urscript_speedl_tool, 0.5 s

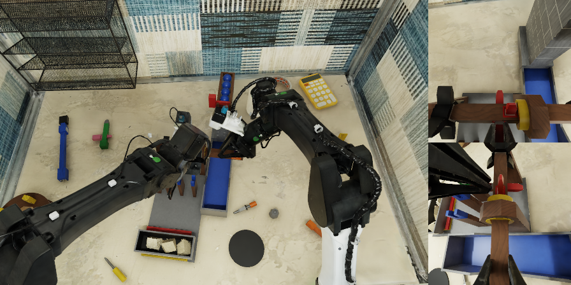R 18 713 369, -74 65 -17, 11 37 92, 18. L -82 700 359, 7 79 61, 99 0 -12, 9. Camera 827, -1 87 49, 100 1 0

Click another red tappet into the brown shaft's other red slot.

speedl(in_tool([0.000, 0.000, 0.000, 0.00, 0.00, 0.00]), a=5) # right
rq_move(255) # right
speedl(in_tool([-0.003, -0.001, -0.003, 0.00, -0.01, 0.00]), a=5) # left
rq_move(255) # left
